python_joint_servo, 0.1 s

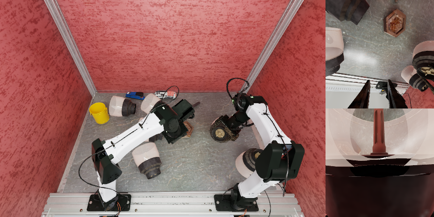R joints -1 96 88 -86 -24 45, 282 -240 178, -5 40 -91, -75 -61 -23, 74. L joints -54 104 111 -78 -1 -82, 237 -19 227, 18 -25 -95, 46 -83 31, 32. Camera -116 59 882, 62 -1 -78, 0 -100 1
right.servo_j([-0.026, 1.669, 1.534, -1.496, -0.411, 0.789])
right.gripper.move(0.074)
left.servo_j([-0.942, 1.822, 1.943, -1.366, -0.013, -1.432])
left.gripper.move(0.032)

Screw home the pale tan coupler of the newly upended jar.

right.servo_j([-0.003, 1.619, 1.434, -1.572, -0.656, 0.848])
right.gripper.move(0.058)
left.gripper.move(0.031)
